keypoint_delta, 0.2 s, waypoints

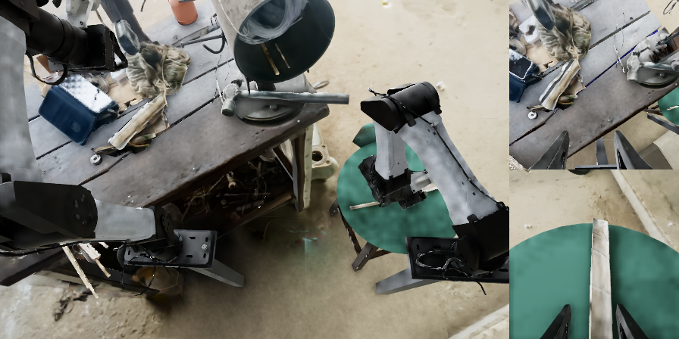R 356 954 352, 74 61 27, 29 7 -95, 44. L -329 402 423, 4 89 46, 100 -1 -7, 44. Camera 708, -14 90 42, 99 15 0

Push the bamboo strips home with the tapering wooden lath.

R501497495509490503509489503 L501500500502500501493500499
